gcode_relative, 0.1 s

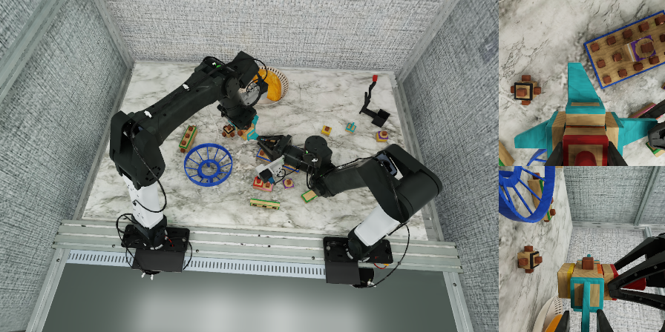R 282 -1 151, 48 87 -12, 6 10 99, 20. L 327 55 183, 18 -23 -96, -68 -73 5, 31. Camera -173 11 865, 46 3 -89, 6 -100 0

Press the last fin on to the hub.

T1 G91 G1 X-3.3 Y-8.9 Z0.7 A0.2 B0.5 C-0.3 S20.0
T2 G91 G1 X4.6 Y-0.8 Z-1.0 A-2.3 B2.9 C3.4 S0.0
